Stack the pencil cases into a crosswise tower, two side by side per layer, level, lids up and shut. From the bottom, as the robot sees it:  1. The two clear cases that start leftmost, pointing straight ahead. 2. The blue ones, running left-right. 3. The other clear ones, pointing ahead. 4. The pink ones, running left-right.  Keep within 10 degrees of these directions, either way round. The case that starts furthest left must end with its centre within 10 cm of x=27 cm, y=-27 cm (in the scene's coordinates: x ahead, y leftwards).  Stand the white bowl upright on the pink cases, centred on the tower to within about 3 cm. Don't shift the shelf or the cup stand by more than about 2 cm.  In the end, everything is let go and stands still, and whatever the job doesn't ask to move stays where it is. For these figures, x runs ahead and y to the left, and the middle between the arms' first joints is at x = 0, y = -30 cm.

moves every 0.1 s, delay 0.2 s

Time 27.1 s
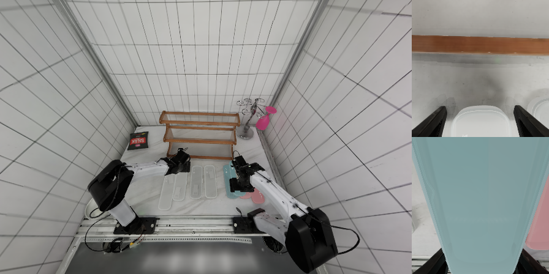C549 R549681305500600501600500500072 L461691347503587550600498497081

L500507505
L502506502500500502500
L505505499
L504506493496500502500
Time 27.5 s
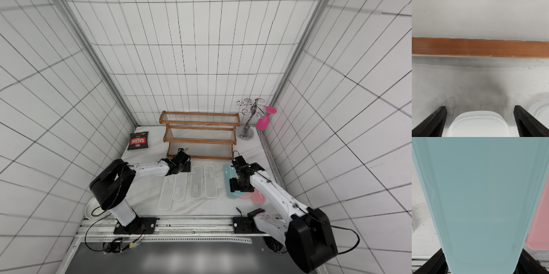C549 R549681305500600501600500500072 L461691348504586551600497497081

L502506488493499502500
L502506484491499502500
L504504482491499501500
L504504480490499500500
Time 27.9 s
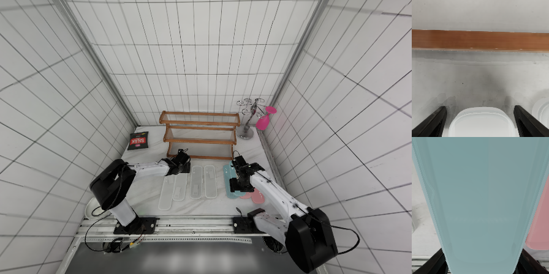C549 R549681305500600501600500500072 L460693346502588548600499497081

L503503479490499499500
L502502479491499499500
L502502478491499499500
L502501482493499500500
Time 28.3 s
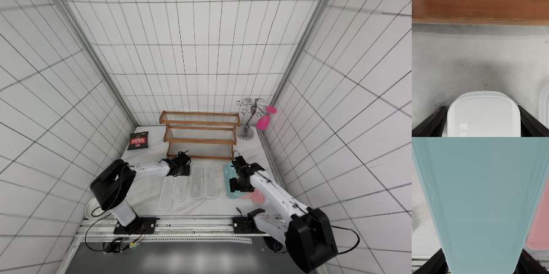C549 R549681305500600501600500500072 L460694340501592540600500498081

L502501487495499500500
R497500503500497500490 L502501491
R494500505500493500490 L502501493
R487500511500485500490 L502498494498500500460
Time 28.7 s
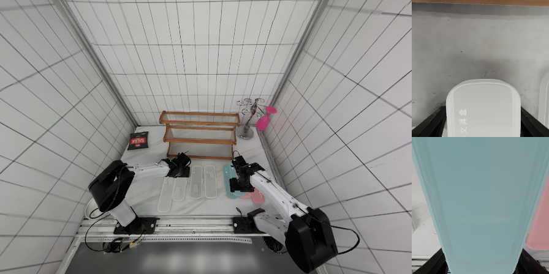C549 R549681305500600501600500500072 L460695337501594535600500498081

R480498518500477500490 L503496494498500500460
R473496527502467501490 L502488496499500500460
R469495532503461502490 L502481498500500499460
R467496532503456502490 L501466500501500499460
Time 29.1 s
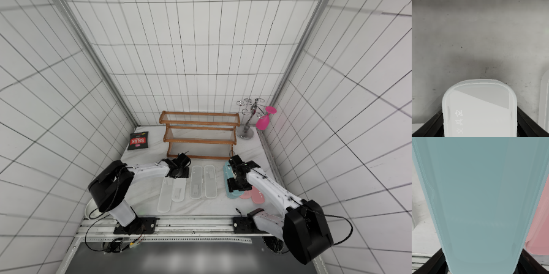C549 R546682307501600498599499514072 L459695335500594533600500498073

R465497532502453502490 L501453503
R465497531501451501490 L482456504
R465497531501450501490 L461465503
R466497530501449501490 L442484500
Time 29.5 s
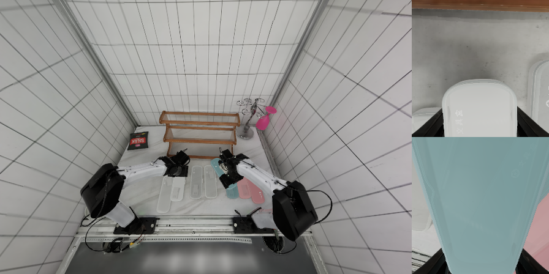C549 R536681316501600499585500553072 L459686335502594534600499498073

R467497529501449501490 L436498497497501503490
R468498528501450501490 L452505495497504503490
R468499527501451500490 L469504497498505501490
R473504522500457500490 L488501500500506500490
